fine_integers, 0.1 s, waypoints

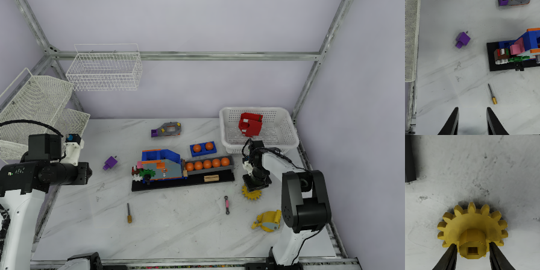R 308 -277 31, -1 0 -100, 27 -96 0, 38. L 251 325 269, 52 0 -85, 0 -100 1, 31. Camera -120 -41 891, 65 -2 -76, -2 -100 1
30776,-27659,3092,31125,4232,-124,3812,25097,32550,26886,30182,71,8516,3081

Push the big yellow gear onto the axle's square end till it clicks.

31146,-27673,3033,31101,4254,267,3922,25102,32530,26898,30162,58,8504,3054
